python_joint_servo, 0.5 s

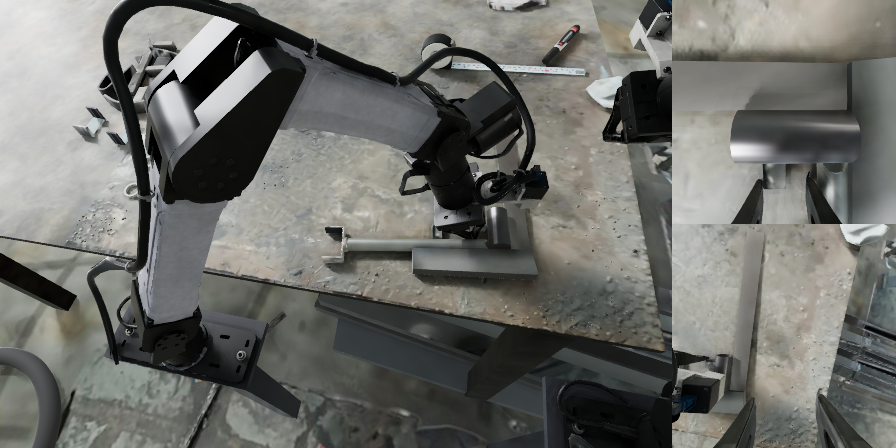R joints 13 78 70 -58 1 0, 309 -228 194, 41 9 -91, 22 -98 1, 38. L joints -50 122 82 -33 14 31, 262 -80 16, 0 -38 -93, -99 -11 4, 28. Camera -89 -3 574, 49 20 -85, 22 -97 -11
right.servo_j([0.223, 1.361, 1.225, -1.007, 0.011, 0.005])
right.gripper.move(0.038)
left.servo_j([-0.876, 2.132, 1.438, -0.578, 0.250, 0.536])
left.gripper.move(0.028)

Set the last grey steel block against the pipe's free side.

right.gripper.move(0.039)
left.servo_j([-0.801, 1.963, 1.305, -0.548, 0.242, 0.586])
left.gripper.move(0.000)
